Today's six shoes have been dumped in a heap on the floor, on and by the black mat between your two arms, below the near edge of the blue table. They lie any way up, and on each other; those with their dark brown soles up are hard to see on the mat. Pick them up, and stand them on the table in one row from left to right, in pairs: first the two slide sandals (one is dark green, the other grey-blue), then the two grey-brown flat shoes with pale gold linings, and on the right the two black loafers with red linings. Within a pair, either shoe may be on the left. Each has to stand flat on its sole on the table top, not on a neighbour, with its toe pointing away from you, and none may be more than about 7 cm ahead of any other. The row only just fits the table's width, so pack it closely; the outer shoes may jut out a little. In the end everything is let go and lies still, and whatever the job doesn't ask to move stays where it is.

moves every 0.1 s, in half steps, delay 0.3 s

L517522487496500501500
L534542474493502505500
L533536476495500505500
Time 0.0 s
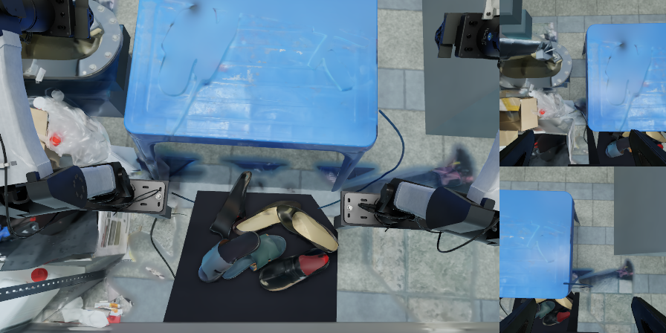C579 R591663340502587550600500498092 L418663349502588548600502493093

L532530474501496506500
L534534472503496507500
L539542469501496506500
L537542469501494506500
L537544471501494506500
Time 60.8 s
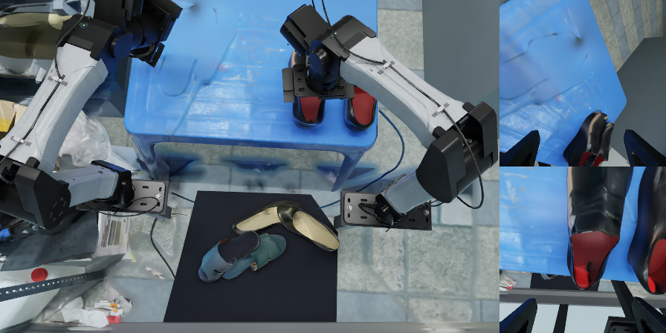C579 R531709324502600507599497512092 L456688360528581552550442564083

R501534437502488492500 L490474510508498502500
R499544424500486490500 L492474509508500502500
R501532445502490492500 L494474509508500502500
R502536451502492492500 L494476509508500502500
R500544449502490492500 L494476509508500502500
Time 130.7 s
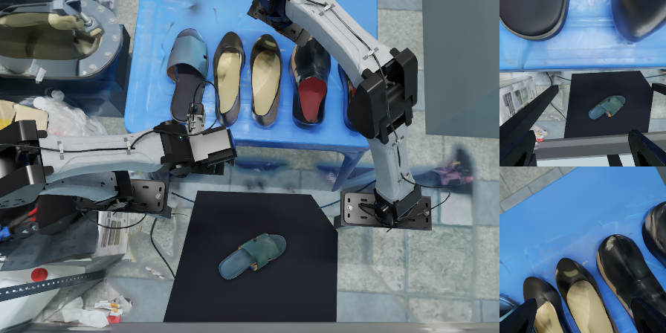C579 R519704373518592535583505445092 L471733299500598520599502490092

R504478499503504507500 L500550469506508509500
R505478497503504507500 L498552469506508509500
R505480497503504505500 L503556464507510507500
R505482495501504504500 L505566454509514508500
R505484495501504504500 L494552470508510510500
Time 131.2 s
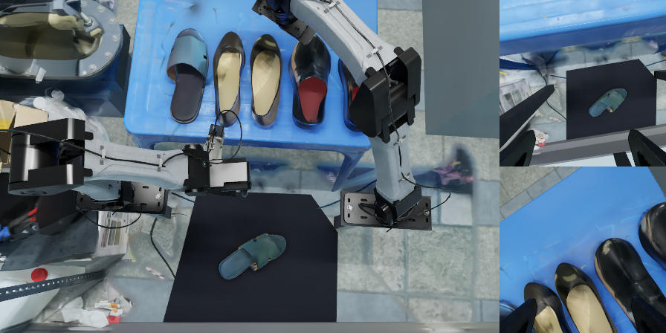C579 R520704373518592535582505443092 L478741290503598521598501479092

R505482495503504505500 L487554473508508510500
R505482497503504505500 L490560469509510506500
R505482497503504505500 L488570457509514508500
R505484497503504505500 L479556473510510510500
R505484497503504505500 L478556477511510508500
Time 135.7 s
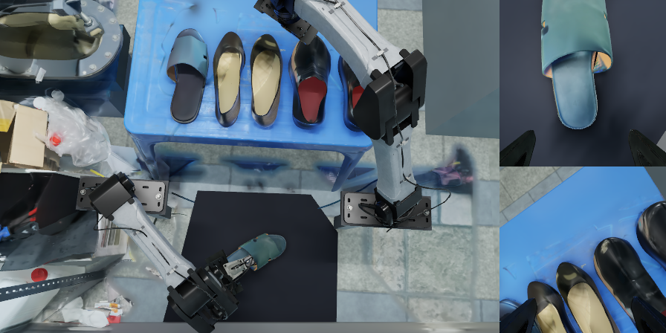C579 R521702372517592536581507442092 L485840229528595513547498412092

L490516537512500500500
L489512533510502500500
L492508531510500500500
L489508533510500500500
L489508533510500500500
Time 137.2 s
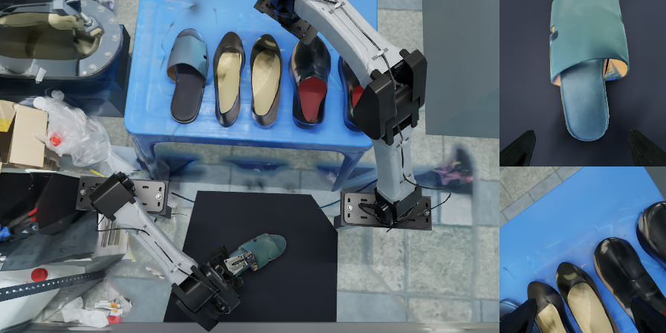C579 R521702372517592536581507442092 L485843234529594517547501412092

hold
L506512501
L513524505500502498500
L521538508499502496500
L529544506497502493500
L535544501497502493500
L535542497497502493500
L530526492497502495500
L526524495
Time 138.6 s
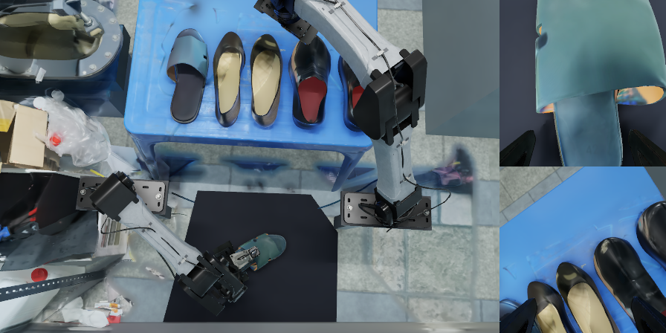C579 R521702372517592536581507442092 L490857237531594516547500412092

L518516491
L518516491
L516512493
L514506493
L514502491
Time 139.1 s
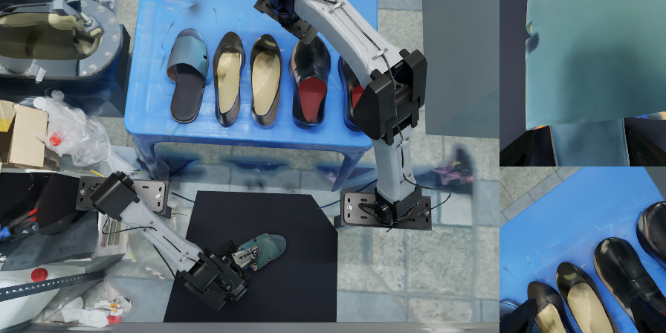C579 R521702372517592536581508442092 L491861238531594516546500411092

L515500489
L513502488
L510500492
L505500495
L500502500
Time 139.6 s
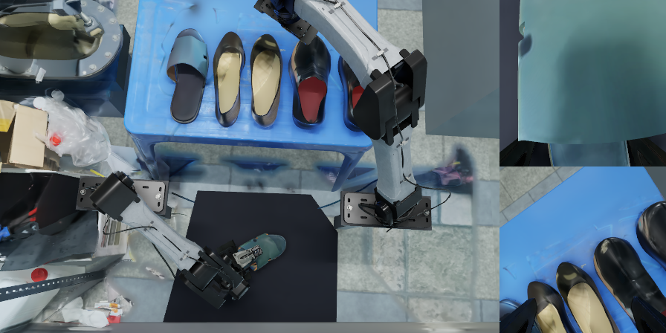C579 R521702372517592536581508442092 L492861238531594516546500411092

hold
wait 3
L498500498500500500460
L498500498500500500460
L501500496500500498460
L503498496498500498460
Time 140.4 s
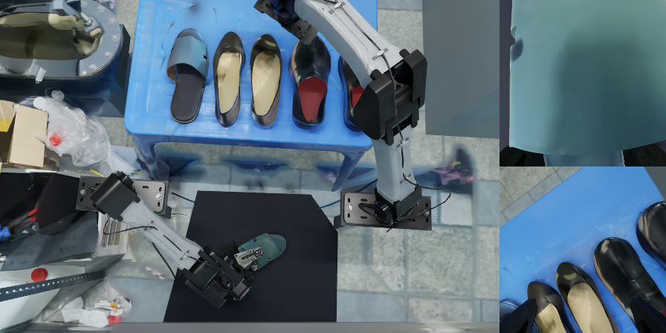C579 R521702372517592536581508442092 L492862238530594516546500411070

L503498496498500498460
L503498496500500498460
hold
hold
hold
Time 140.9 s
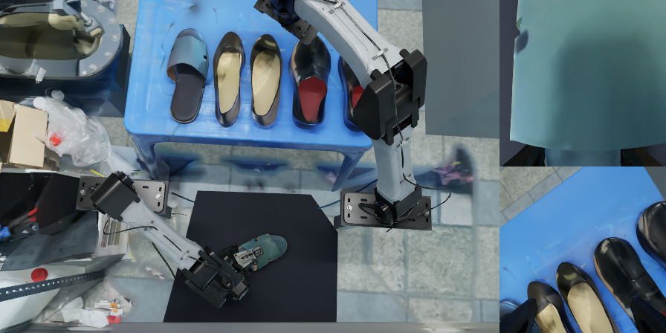C579 R521702372517592536581508442092 L492862238530594516546500411068

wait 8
L517456487496500497490
L532412474495500493490
L530378473495500495490
L542362464493500493490
L536356473495494493490
L521358488501490496490
L507358506504486499490
L503354517508484500490
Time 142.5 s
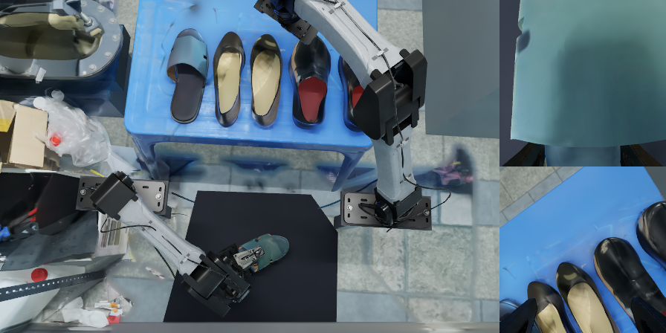C579 R521702372517592536581508442092 L494843236531594515546499411068

L503350523509482498490
L505348524509482494490
L505348526507484493490
L502348531507484493490
L496352538507484493490
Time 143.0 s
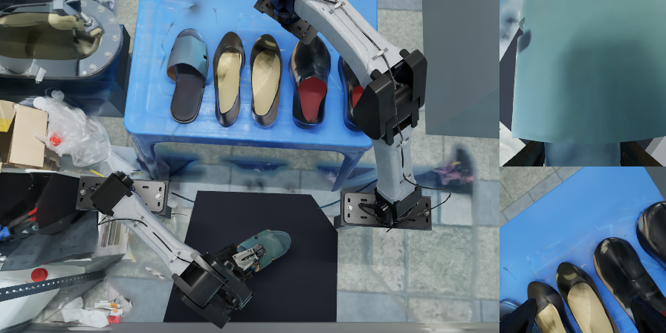C579 R521702372517592536581508442092 L492813239527594523554505416068

L496354542507482493490
L492358547509484494490
L492364549509484494490
L491366553507484493490
L488370557507484493490
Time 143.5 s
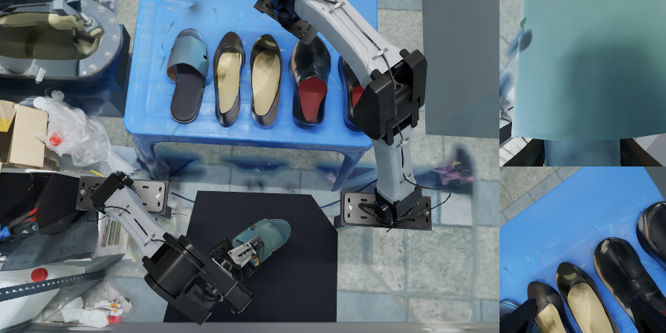C579 R521702372517592536581508442092 L490788245524593529561509421068

L486370558507486493490
L486372558507486493490
L486372560506488493490
L485374564506488491490
L480376569506486491490
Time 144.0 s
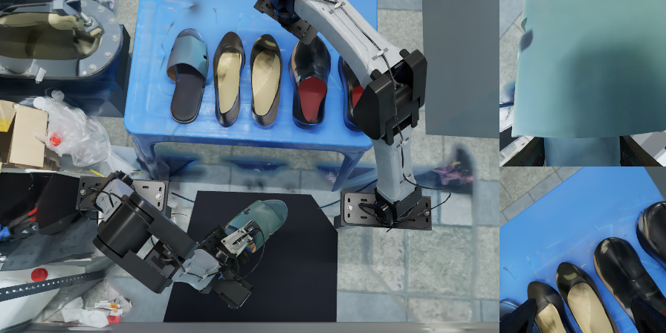C579 R521702372517592536581508442092 L487762254521591535567513427067

L475378574506488493490
L472382580506486493490
L471382582506488491490
L473386584506488491490
L477386585504490491490
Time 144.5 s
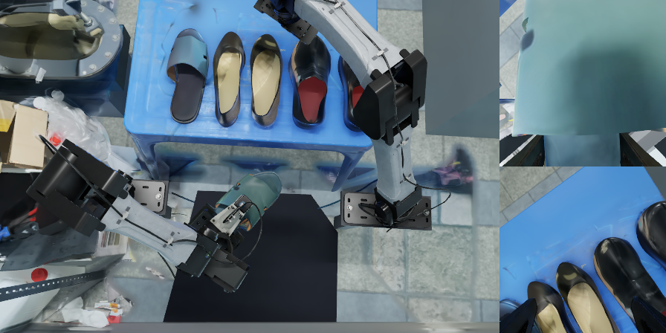C579 R521702372517592536581508442092 L483736266519590538575512435067

L478390589502488488490
L475394595504488491490
L472414588504490493490
L474430578505494497490
L471440572504496499490
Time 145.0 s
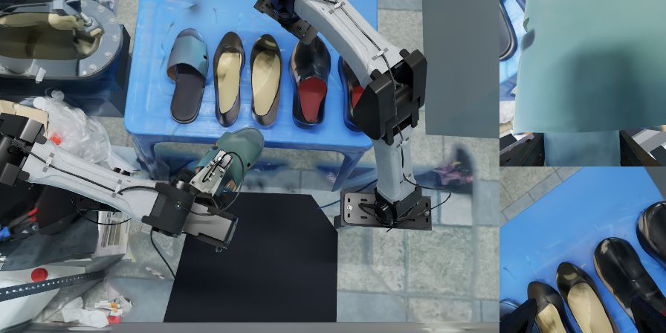C579 R521702372517592536581508442092 L475715285515590541584510447067

L480456549
L476460548500500498490
L468462555500496500490
L460456565500492500490
L474462546
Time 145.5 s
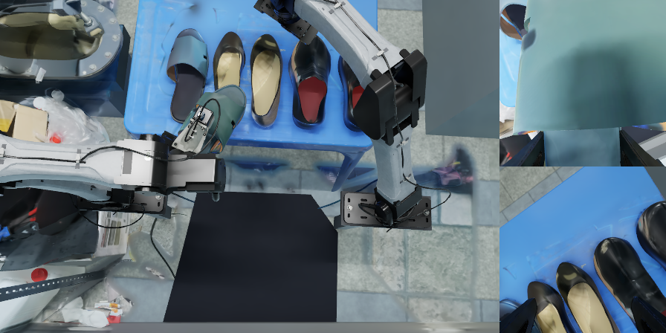C579 R521702372517592536581508442092 L469706299512589543589510456067

L473468543498500500490
L465472550496498499490
L457468561498494500490
L473470541
L477474542499502496490
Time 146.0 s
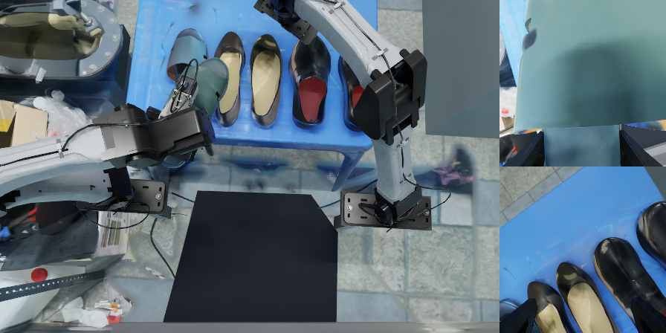C579 R521702372517592536581508442092 L461702312504590543594511467067

L471476551499498494490
L461476563499494494490
L475480544
L477486542499504496490
L472490549497500495490
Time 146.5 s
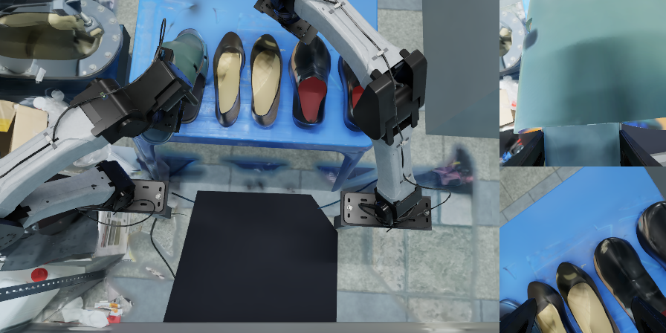C579 R521702372517592536581508442092 L452700324499591542597511479067

L461492561499494494490
L477490544
L477496542499502494490
L472504547498500491490
L461510560498494491490
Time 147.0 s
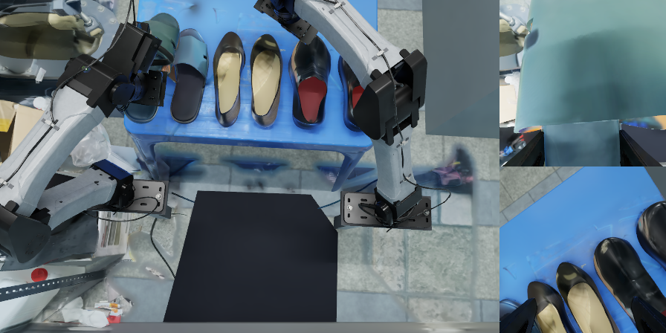C579 R521702372517592536581508442092 L442701334494592539599511489067

L478502540500500492490
L487514532502502490490
L494520529502504488490
L489534524500500490490
L493540505493502493490
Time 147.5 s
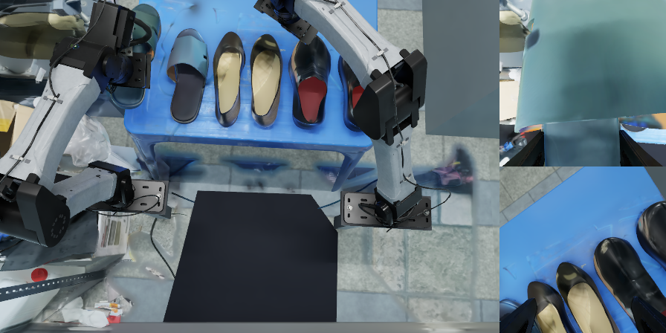C579 R521702372517592536581508442092 L434705343492593536599510496067

L501542494493506494490
L507536493495508493490
L508536491497506493490
L508532489497506493490
L508528489497506493490
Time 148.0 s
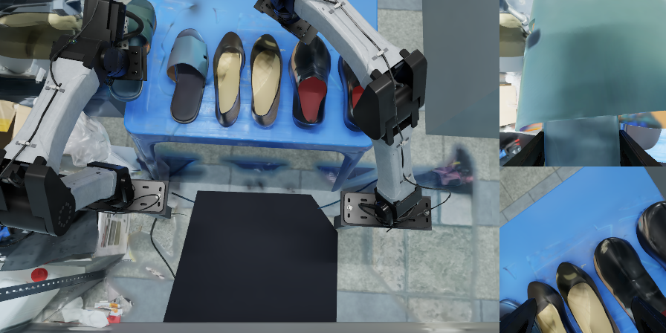C579 R521702372517592536581508442092 L432711348493593537600508499067

L508526491497506493490
L508526491497506495490
L508528491495506495490
L508522491497506495490
L508516491497506493490
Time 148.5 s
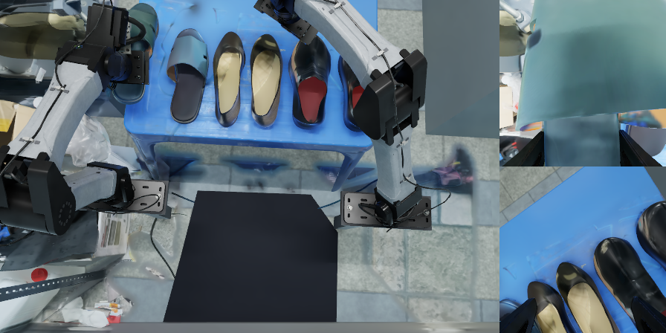C579 R521702372517592536581508442092 L432715348493593537600508499067

L508510491497506493490
L508508491497506493490
L508508491499506494490
L508508491499504494490
L507506493499504496490
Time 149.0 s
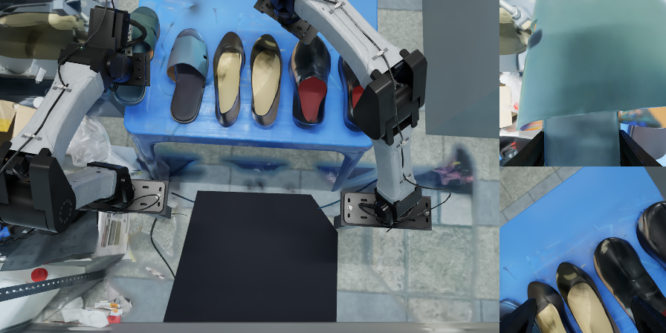C579 R521702372517592536581508442092 L432717348493593536600508499067

L505500497
L504496499
L500496500
hold
hold
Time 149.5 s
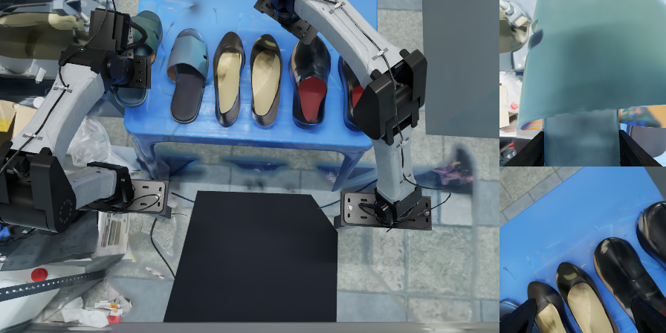C579 R521702372517592536581508442092 L433718347496594535600506497067

hold
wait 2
L500506500506500501490
L498514500512500502490
L498530498516498503490
L499544496515498505490
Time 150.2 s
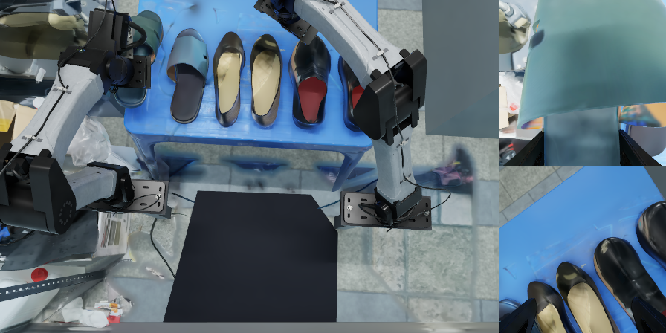C579 R521702372517592536581508442092 L433718347496593537600506496067

L495558493509498506490
L495562493501498506490
L495546495499498506490
L497544495497498505490
L497542495497498505490
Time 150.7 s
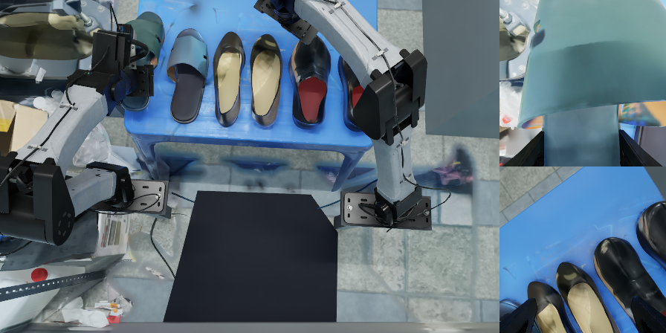C579 R521702372517592536581508442092 L432727347497588547600505497067

L497544495495498505490
L497540495493498505490
L497528495495498505490
L497522495495498505490
L496522497497498505490
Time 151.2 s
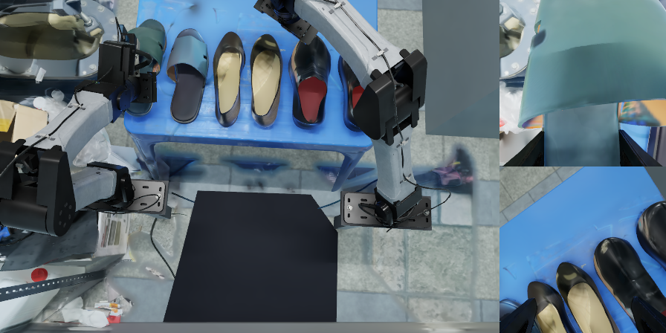C579 R521702372517592536581508442092 L432734347496588548600506497067

L496526497497498505490
L497528495495498505490
L497528493495498505490
L497522495495498505490
L497516495497498505490
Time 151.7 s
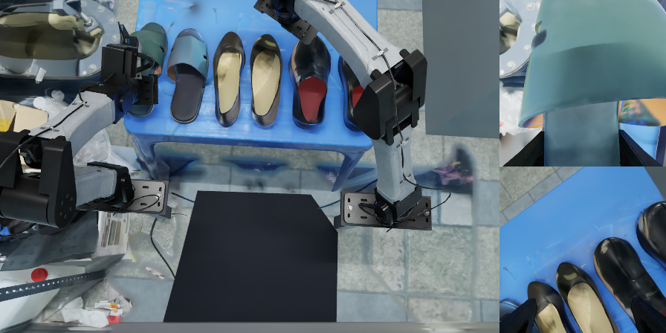C579 R521702372517592536581508442092 L432737347496588547600506497067

L497512495497498505490
L497512495495498505490
L497512493495498505490
L497512495495498505490
L497510495495498503490
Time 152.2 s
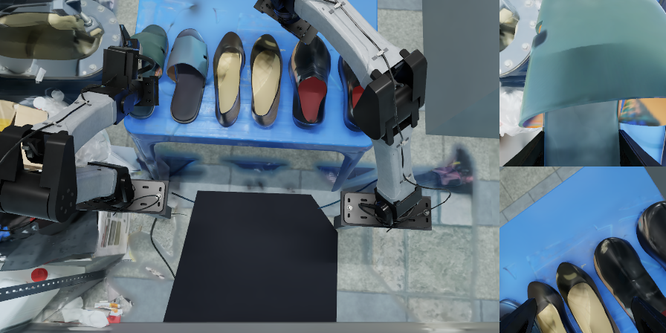C579 R521702372517592536581508442092 L432738347496588548600506497067

L497508495
L497506495
L497504495
L497504495
L496502497
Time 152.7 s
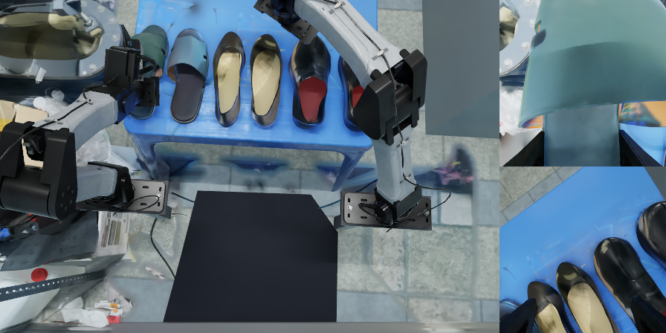C579 R521702372517592536581508442092 L432739347495588547600507498067

L496502497
hold
L498500498500500502524
L498500500500500502524
L500500500500500502520
L505496505
L505496505
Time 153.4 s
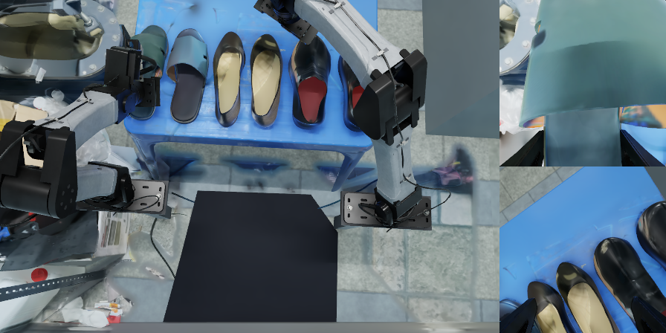C579 R521702372517592536581508442092 L431740346493589545600509499089

L507496506
L510464502507502495500
L512432500511502494500
L513408495510500492500
L512394500511496488500
L503390515507490485500
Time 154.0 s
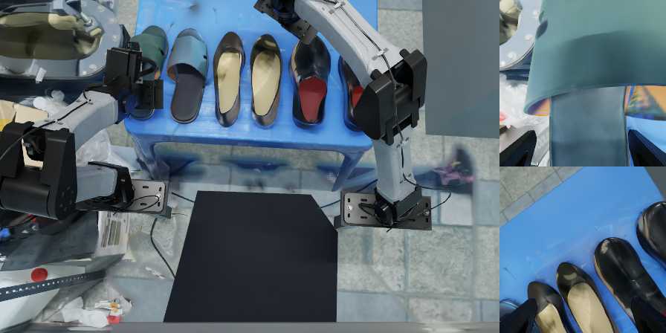C579 R521702372517592536581508442092 L431739342491591541599511498090

L492390527503486484500
L492394539504484482500
L494400542506486479500
L503434533508492481500
L513460525509498484500
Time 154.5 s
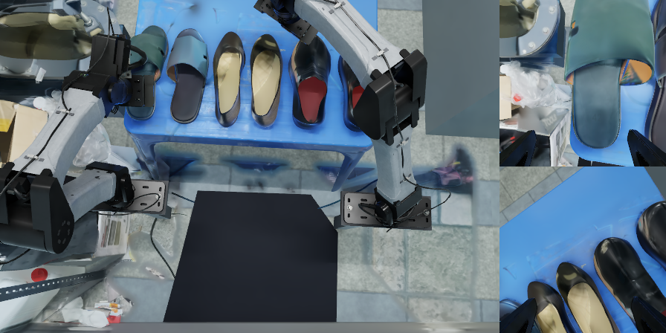C579 R521702372517592536581508442092 L427720340489593535599511504090

L517478516507500485500
L517480516507500485500
L515478517509500486500
L515478517511500488500
L513482515508500489500
